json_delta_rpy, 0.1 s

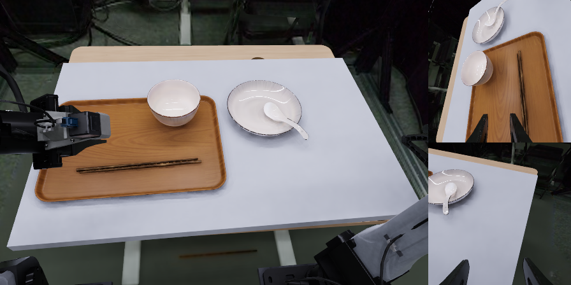R 227 -453 117, 79 32 -53, 37 -93 0, 60. L 236 134 151, 41 -70 -59, -84 -3 -54, 26. Camera -84 -6 550, 59 -10 -80, -10 -99 5

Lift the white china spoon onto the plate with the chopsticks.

{"done": true}
